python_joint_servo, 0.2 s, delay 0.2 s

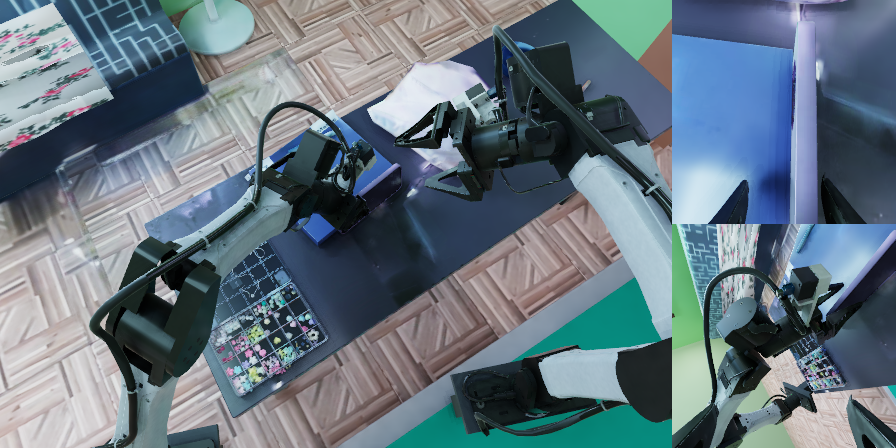R joints 4 83 81 -58 -45 46, 323 -166 271, 30 74 -60, -33 -51 -79, 91. L joints -41 129 96 -24 19 8, 384 -92 46, 18 -58 -79, -84 -52 19, 50. Camera 3 17 854, 39 -8 -92, -19 -98 0
right.servo_j([0.072, 1.452, 1.418, -1.012, -0.786, 0.804])
right.gripper.move(0.091)
left.servo_j([-0.712, 2.257, 1.679, -0.420, 0.339, 0.147])
left.gripper.move(0.050)

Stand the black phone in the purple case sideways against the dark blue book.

left.servo_j([-0.699, 2.149, 1.633, -0.456, 0.366, 0.165])
